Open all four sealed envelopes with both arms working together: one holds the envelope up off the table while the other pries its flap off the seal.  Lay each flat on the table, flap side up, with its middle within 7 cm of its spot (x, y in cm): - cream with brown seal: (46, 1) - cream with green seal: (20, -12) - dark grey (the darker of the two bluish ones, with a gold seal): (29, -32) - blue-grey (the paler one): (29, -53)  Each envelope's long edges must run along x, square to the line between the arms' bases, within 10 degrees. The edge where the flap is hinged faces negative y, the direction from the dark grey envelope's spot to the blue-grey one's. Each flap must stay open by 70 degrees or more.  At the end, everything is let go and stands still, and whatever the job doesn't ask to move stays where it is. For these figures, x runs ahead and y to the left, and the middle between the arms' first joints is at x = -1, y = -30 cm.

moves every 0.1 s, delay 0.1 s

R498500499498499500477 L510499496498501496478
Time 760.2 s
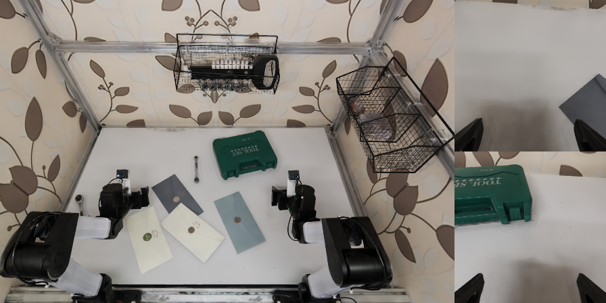C551 R558707381492546588600499510093 L414712380500555584600496502093

R495500497495498500478 L520498491496501493478
R492500496493497501467 L532496485493502488466
R489495497492495501477 L540493482492502485477
R487492499493494502488 L536494483491501484488
R485493497492494502477 L536497482489501483477
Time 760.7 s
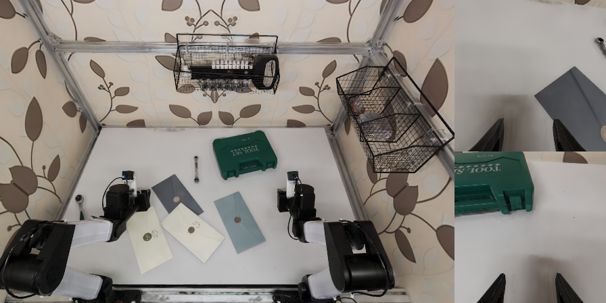C551 R557709379491554584599500511049 L424711376509559580599486499049

R483496494490493502478 L538497483489500483478
R483497494490493502488 L538495483490501483489
R483496494489493502500 L540494483490501483500
R483496493488493502500 L540493483490501482500
R483495493489493502500 L539492485491501483500
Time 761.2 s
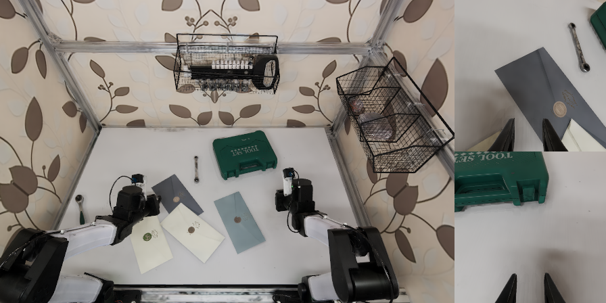C551 R553709377485564576599503516027 L439711369523566572595468500028

R482495491488492502500 L540492484490501482500
R481496490487492502500 L541491484490500482500
R481496490487492502500 L539490485491501482500
R480496489486491503500 L541490485491501482500
R480498487484491503500 L541491485491501481500
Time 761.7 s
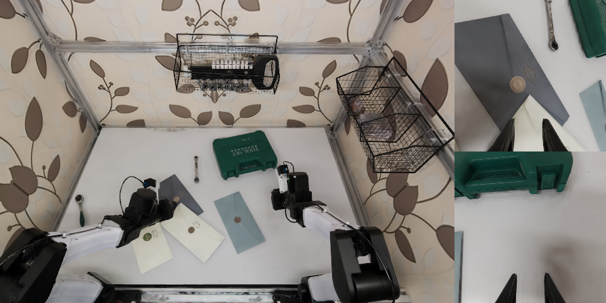C551 R548709375479574564597508522027 L454711362538568562587450502028

R480500487484491503500 L541491486491501482500
R479503485482490502500 L542493486491501482500
R478506483481490502500 L544493486491501481500
R479504483482490502500 L543491488492501482500
R479504483482490503500 L545490489492501481500
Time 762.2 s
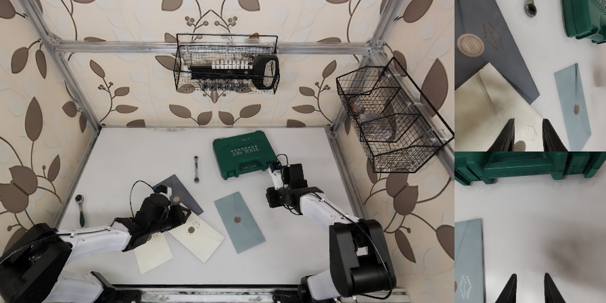C551 R542708372473584547595515529027 L469712354552567552576436507028

R479503482481490503500 L547490489492500480500
R480502483482491503500 L545490490493501480500
R478502482481490503500 L545492489492501479500
R479502480480490503500 L544492490493501479500
R480502481481491503500 L542493491494501481500
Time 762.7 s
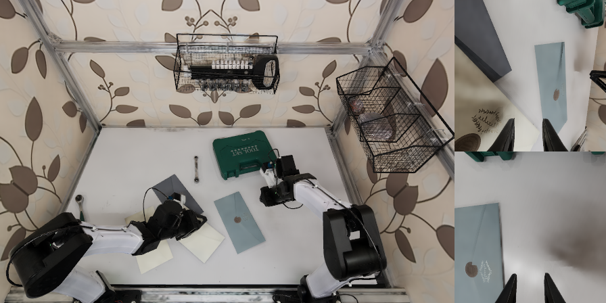C551 R536710369468591527591523534027 L484714347565562543563424515028

R480503480480491503500 L537495492495501483500
R480503479480491503500 L531494496496500484500
R481502480481491503500 L526494498497500485500
R486501482486493503500 L520491500499501488500
R488500483487493503500 L515491501500501490500
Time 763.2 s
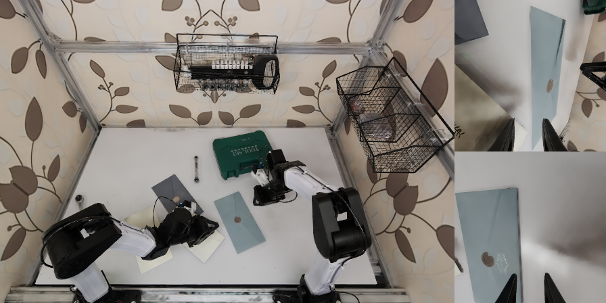C551 R530712365465593506588531536027 L494717344574556538552417521028

R488500484487494503500 L512493500500501492500
R486501487487493503500 L510497499500501493500
R486501486487494503500 L509500498499502494500
R489500486489495502500 L507499498500502495500
R490501487489495503500 L506498498500502496500
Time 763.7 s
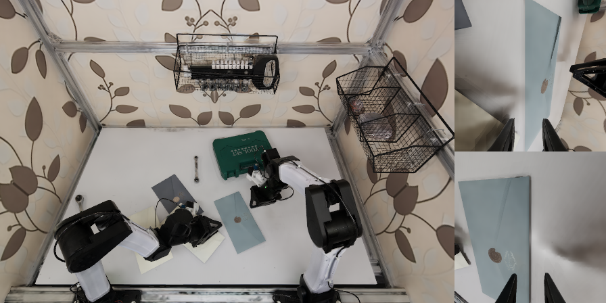C551 R527713363463593493585537537027 L497717344577551538546414522028

R491502488489495503500 L504497498500501497500
R491502489490495503500 L503498498
R493501489491496502500 L503499498
R494498489493497502500 L503499497
R494496491495497502500 L502500497
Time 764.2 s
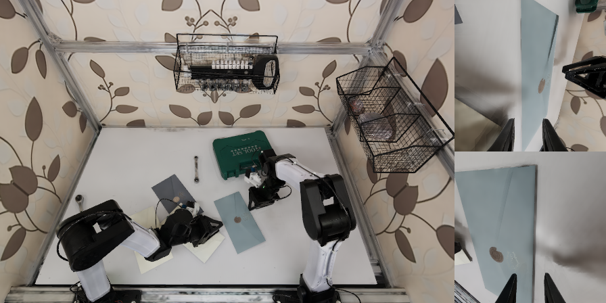C551 R526715362463592486584539537027 L497717344578549538544413522028

R494496492496497502500 L502500498
R494496492496498502500
R494496492496498502500
R495497493496498502500
R497498495497499501500
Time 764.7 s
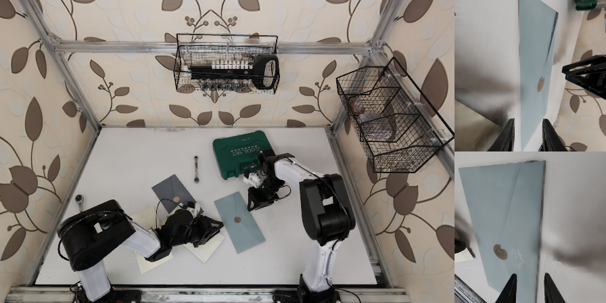C551 R525714361462591483583541538027 L498716344579549537543413522028

R499500497
hold
hold
hold
hold
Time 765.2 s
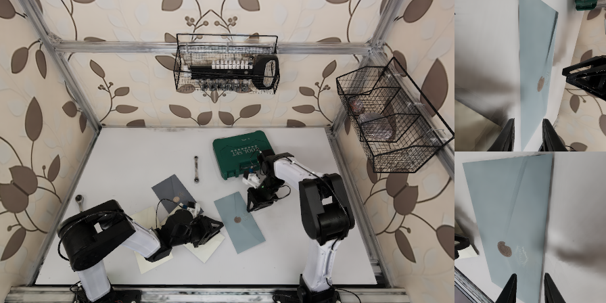C551 R524714360462590481582543537027 L498716344579549537543413522028

R496501497500499500500 L500499500
R492501493499497500500 L500498500
R492503492499497499500 L504496499500501500500
R494505493498497499500 L508494499
R498509495497499499500 L510498499501502500500
R501512497496500499500 L510501501
R501510498497500499500 L507503503
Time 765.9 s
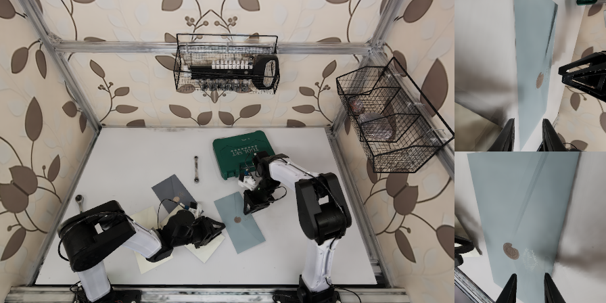C551 R522715357463590478581543540027 L500716343580549536544413521028

R501508500498500499500 L505504503
R501507501498500499500 L505499505
R501507502 L505499504
R501507502498500499500 L504500504
R501506501 L503500504
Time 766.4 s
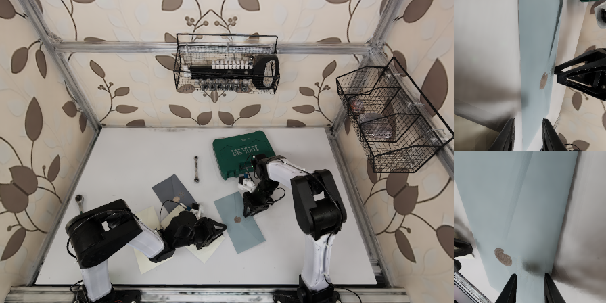C551 R522719357464590474582544538027 L501718342580549535544413521028

R501507501498500499500 L502501504
R501506501 L501501503
R501506501 L501501503
R501506501 L501500503
R501506501 L501500503
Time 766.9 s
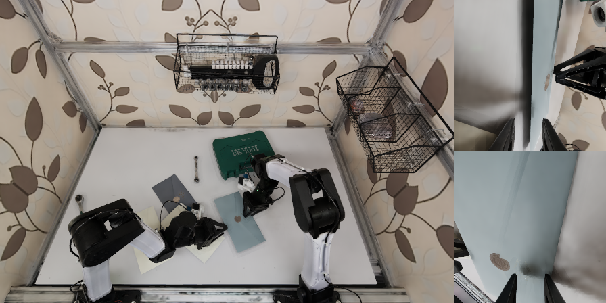C551 R522719357465589472582544537027 L501718343580548535543412520028

R501506501 L501500503
R501506501 L501500503
R501506501 L501500502
R501506501
R501506501
R501506501
R501506501
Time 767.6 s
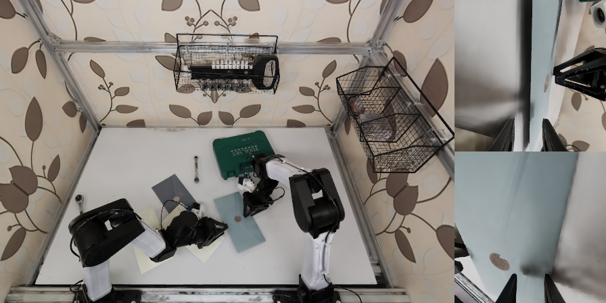C551 R522719357465589472582544537027 L502719343580548535544412520028

R501506501
R501506501 L506500503
R501506501 L512500505
R501506501 L515499507
R501506501 L515500506
R501506501 L512501505
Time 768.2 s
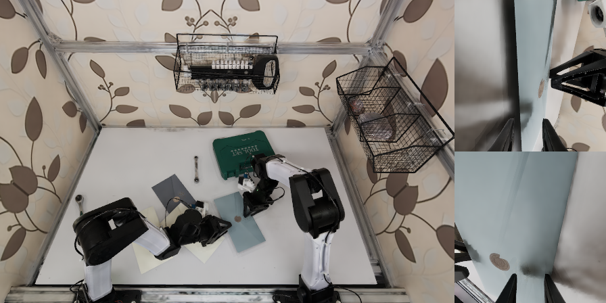C551 R522719357465589472582544537027 L506718345580547536543412519028

R501506501 L511501505
R501506501 L506497503498500501488
R501506501 L502492501498500501488
R506496501503501497500 L501487500499500500487
R510485501506502495500 L503480501500500498493
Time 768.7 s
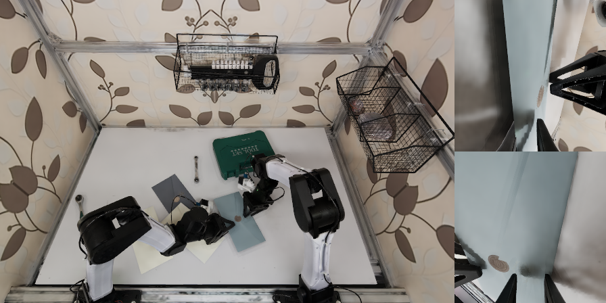C551 R522719357465589472582544537027 L508719346579551535546414521014

R514478498509502492500 L505475502501500497488
R518471494511503490500 L507472503501500496491
R516467489512503489500 L505480502500500498495
R514468485511504489500 L498499497497500503500
R513470480510504489519 L499494497497501503500
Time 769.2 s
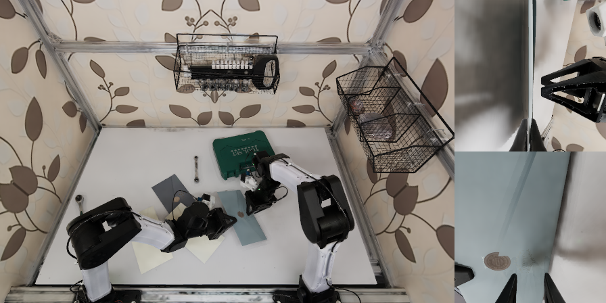C551 R524711356471594483585533541027 L511712348580548535544412519002

R514471478509505488519 L501485499498503502500
R519468480509506488511 L505478500498505503499
R524466482510506488500 L510472501499507503499
R532470485510506488500 L519469504499510503499
R537474486509506488500 L524470504499511504499
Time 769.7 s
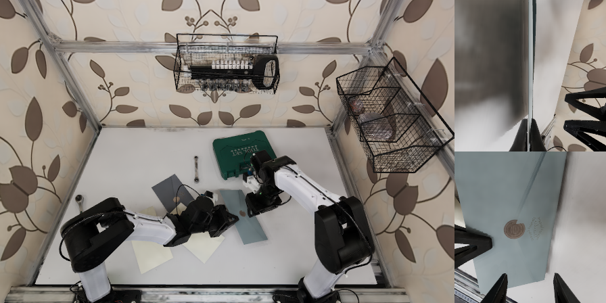C551 R528701350480598494588521542045 L514708348579552532548415520002

R539481489509506488500 L525477504498512505499
R538486492508506489500 L522488502497511506499
R534490495507505491500 L515501499496510507499
R529492497507504492500 L511510497496508508499
R525494498507503492500 L508509497496507507499
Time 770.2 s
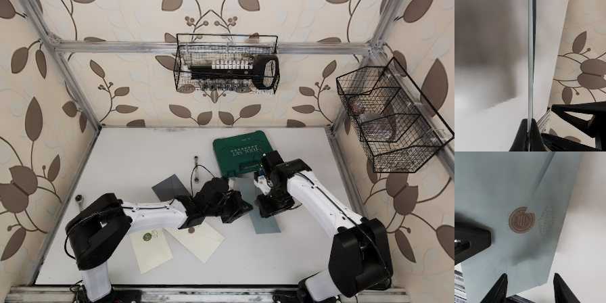C551 R537695348490599503591508540045 L524697352581554524553416514002

R522494498507502493500 L509504499497507504499
R521494499507502494500 L509500500498506502499
R519494500507503495500 L508499500499505501499
R518495500508503494500 L507500500499505501499
R517495500508503493500 L508499500499505501499
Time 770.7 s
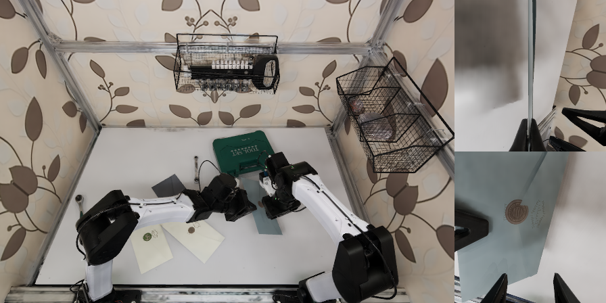C551 R542695347495600507592502540045 L528699353579559518558419513002

R517495502509503493500 L509499501499505501499
R515495503509503494500 L507498500499504501499
R512495503508503496500 L504499499499503500499
R509495503507503497500 L501500498499503500499
R508494503506503498500 L501500498
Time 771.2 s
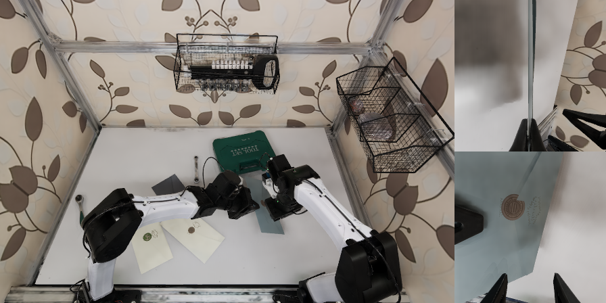C551 R545695347500599510592496539045 L530699354578561516559420513002

R508494502505503498500 L501500498
R508494501505503498500 L502499498
R506495501504502499500 L502499499
R504497501503502499500 L501498500
R502500501 L501498501
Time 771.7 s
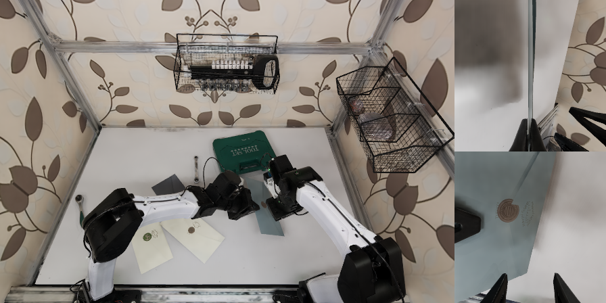C551 R546693347501599515592493538045 L530699353578561514560421512002

hold
hold
hold
hold
hold
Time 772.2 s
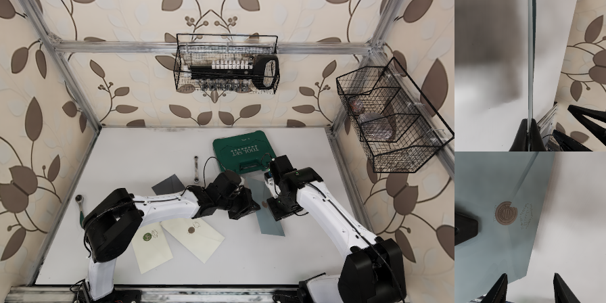C551 R547694348502599516593492537045 L530698353579560513559420511002

R498510500
R495520500499501501500
R492525499
R489525501
R487522503
R488520503
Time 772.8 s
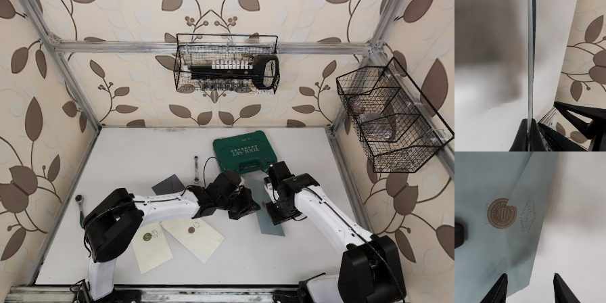C551 R546700346502599515593493535045 L530698353579560513559420511002

R494517504
R499515505
R505515507 L500498500
R510516508 L501496501
R512512508 L502495501
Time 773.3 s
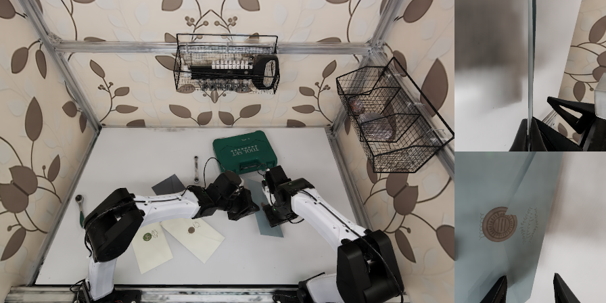C551 R546705348502599516594493534045 L530700353578562513561421512002

R512508508499497500500 L501495501
R516502509499497498500 L501495499
R519498509498497497500 L501496499
R519495510498496498500 L500498498
R517492512499496499500 L499498499
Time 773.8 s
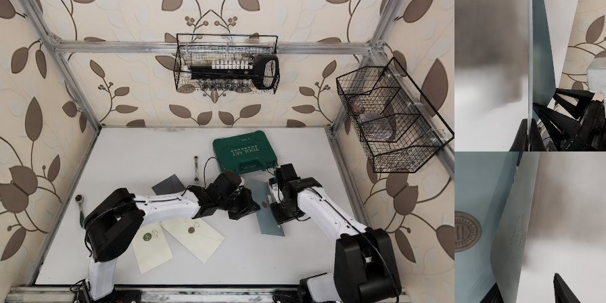C551 R552707350502599516594493533046 L530699353578561513560420511002

R516494514499496499500
R515499512499495500500
R514505511498495500500
R513508510498495500500
R513504511499495501500
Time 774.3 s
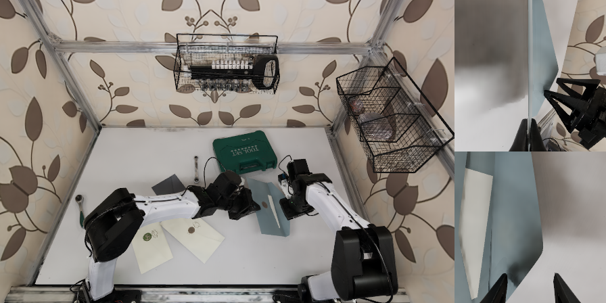C551 R560706354504599515594492532046 L531699353579560513559420511002

R514500511500495501500
R516484509501496502500
R515470507501495502500
R508473505501495502500
R501482501499495502500
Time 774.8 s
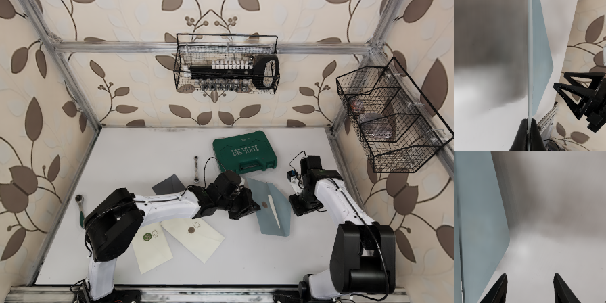C551 R568703357504599516594491532046 L531699353579560513559420511002

R496492497498495502500
R495495498498496502500 L499502500
R495494501500497502500 L499503500
R495494502500497502500 L499503499
R497495503 L499503499
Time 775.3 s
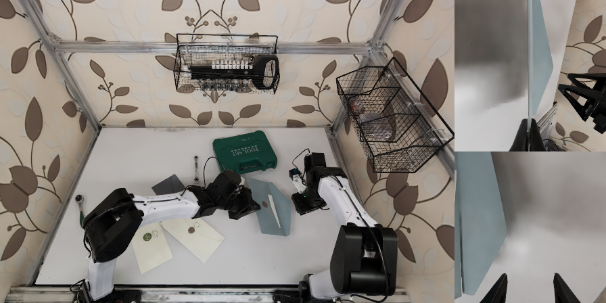C551 R569701356503599514594492534046 L531698353579560513559420511002

R498497502 L499502500
hold
hold
hold
hold
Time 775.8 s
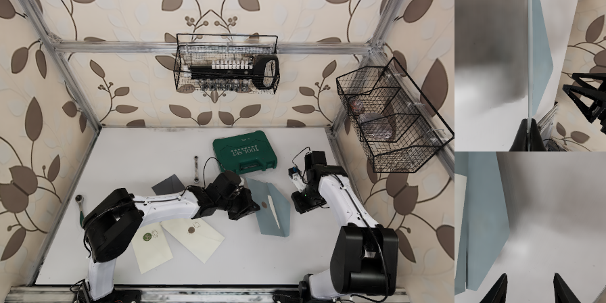C551 R568700356502599515593493536046 L530699353579560513559420511002

hold
L508504503500503498499
L516507506500507495499
L522517507501511492499
L525528510501515490499
L518533507501515491499
L513529505502514491499
L510516503503512491499
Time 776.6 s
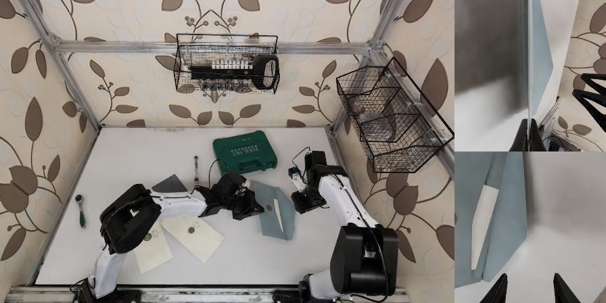C551 R568700356502599515593493536046 L535708355583556503556417507002

L510509502503510491499
L508507501502507493514
L507505502502505495513
L503511502502504496516
L499519503502503498507
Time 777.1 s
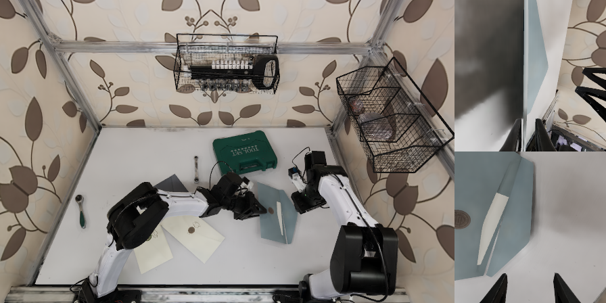C551 R568700356502599514593493536046 L537709354587550497550413502015

L496528503501502498510
L493537502500502500507
L489533501
L486524501
L484514502
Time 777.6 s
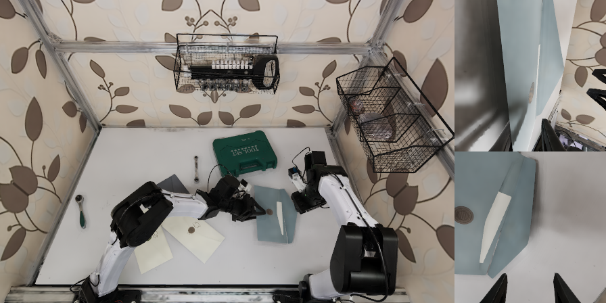C551 R568700356502599514593493536046 L535715355587549497550413501026

L486509502
L488504502501502498500
L494499501502502497500
L495494500502502497500
L494493500502502498500
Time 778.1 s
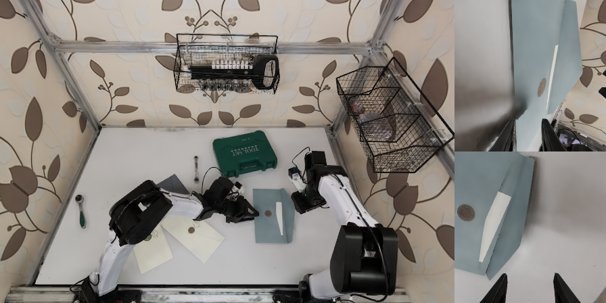C551 R568700356502599514593493536046 L530719355586550497550414503026

L492492501502502498500
L492491502502502498500
L493493501502502498500
L496496500
L498498499
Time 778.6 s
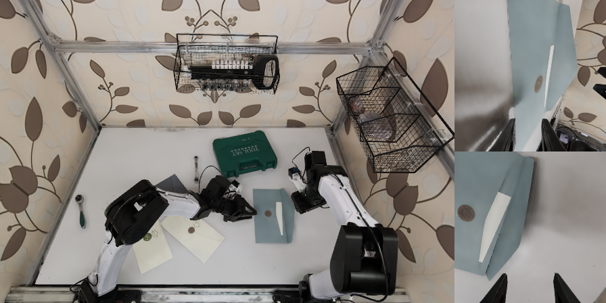C551 R568700356502599515593493536046 L527717356587550497550413502026

L499498499
L499498499
L499498499
L498498499
L499498500
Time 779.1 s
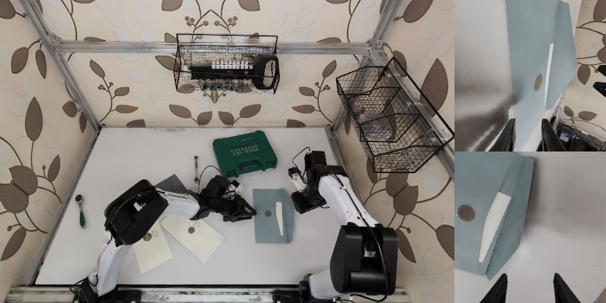C551 R568700356502599515593493536046 L527717355587549496549413501026

L500498500
L501497501
L501497501
L501498501
L501498501
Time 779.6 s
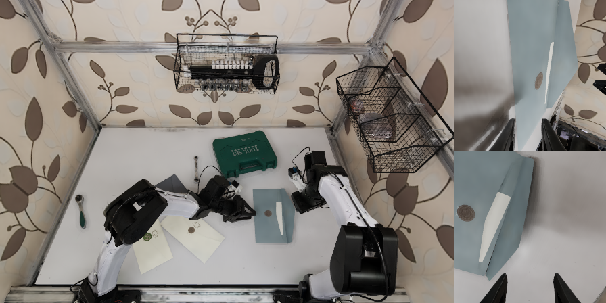C551 R568700356502599515593493536046 L527717355587549496549413500026

hold
hold
R487500499499498501480 L493494498500496500500
R473500499497496503480 L485489496499492501500
R460500498495494504489 L478488493499489502500
R454500495493493505500 L476489494499486502500
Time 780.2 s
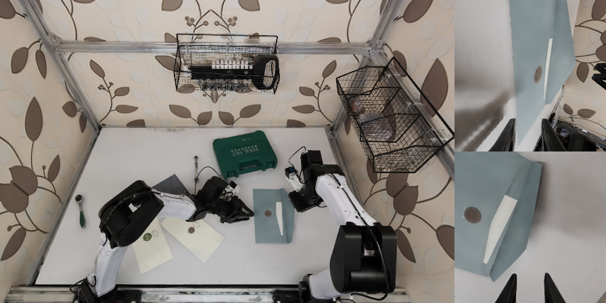C551 R562700357501599514591494540026 L523713353587549499549413502026

R452501492492494506500 L475494494499485502500
R465501491493497505500 L482500496499487502500
R465502490492497506500 L482502495498487502500
R462502490492496506500 L479501494499485502500
R454502490491494506500 L474500490498484503500
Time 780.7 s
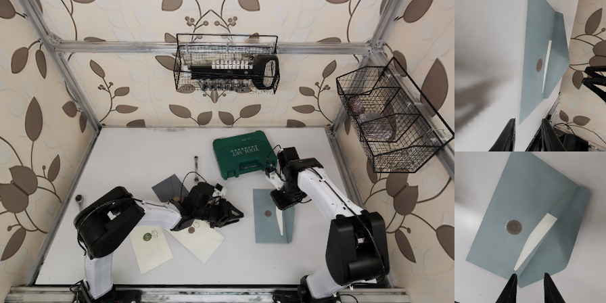C551 R549700357496600509588500548026 L514711350586550510550414509026

R463502490492496506500 L482499493499487502500
R464502490492497506500 L482499493499486502500
R462502490491497505500 L477502491499485502500
R454502490491494506500 L469506485498483503500
R463502489492495505500 L477504491498485503500
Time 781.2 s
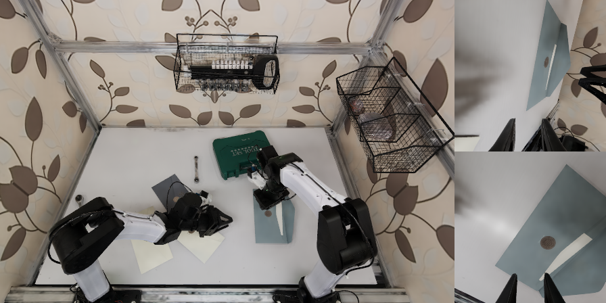C551 R533701357490599501583508555026 L504709344582552522549415516026

R465503488491496505500 L477503493499484502500
R463502488491496505500 L474503493499483503500
R455503489490494506500 L466507486498481504500
R465503488491495505500 L474507491498484503500
R466504487491495504500 L474509492497484504500
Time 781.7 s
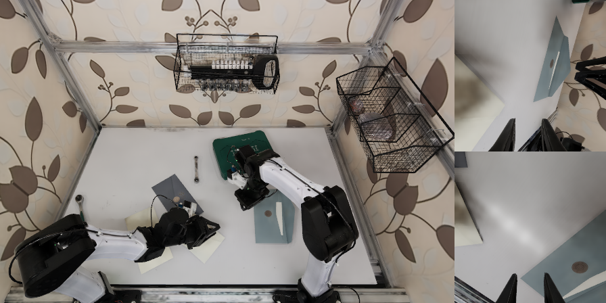C551 R515702356484598493576517563026 L493707337577552536546415524026

R464504487490495504500 L470513492496483505500
R456505487490494505500 L465514487496481506500
R465505487490495504500 L471514490497484506500
R467506486490495504500 L470516491496484506500
R465506487490495504500 L467518491496483507500
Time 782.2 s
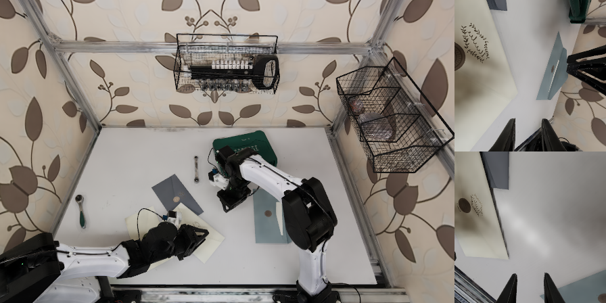C551 R503704356480597486571524567026 L485706333572552546542415531026

R458507487489493505500 L462520487496481507500
R466507485490494504500 L469518491496484507500
R471509484490495503500 L470520494496484508500
R476509485490496503500 L471521496496485508500
R475509487491496503500 L471521493497486508500
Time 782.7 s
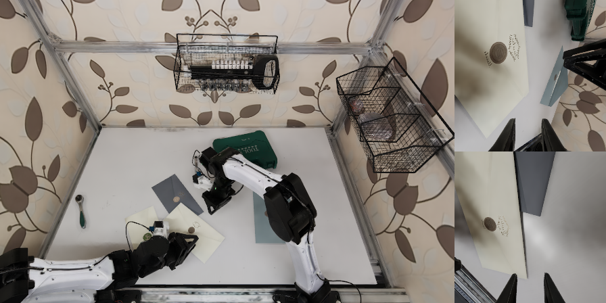C551 R489707355477595478564532570026 L477707328564553555538416538026

R476509487491496503500 L472520494497487508500
R481508486492496502500 L475518496497488508500
R486507487492496502500 L478519498498489508500
R491508487493497501500 L480520499498491508500
R493509487493497501500 L481520499498492508500
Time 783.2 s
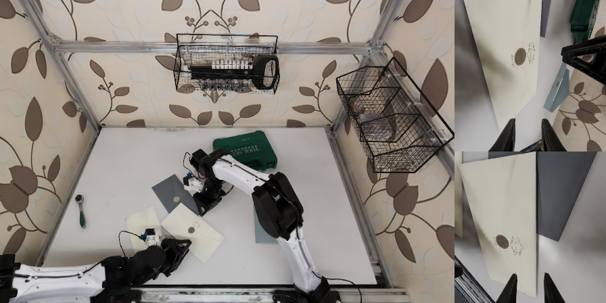C551 R481710355475593473560537571026 L472709325558555560535417543026

R494509487493496501500 L483518499498492507500
R493509488494496501500 L485516498499493507500
R492508489495496501500 L485516498499493506500
R494507489495496501500 L485515499499494507500
R495504489495497501500 L486514501499494506500
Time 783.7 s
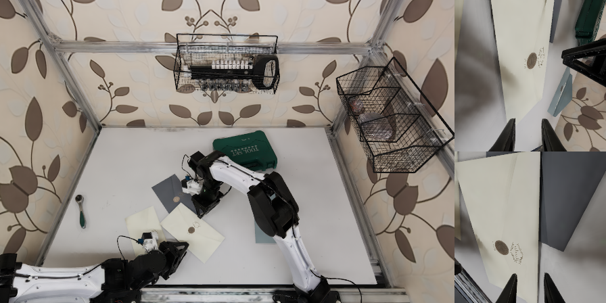C551 R480714354475592470559539571026 L470711324555557562534418545026

R496503490496497501500 L488512501500495506500
R497502490496498501500 L489511501500496506500
R497502490496498501500 L490511500500497506500
R497502490496498501500 L490511500500497506500
R497502490496498501500 L491510500500497506500
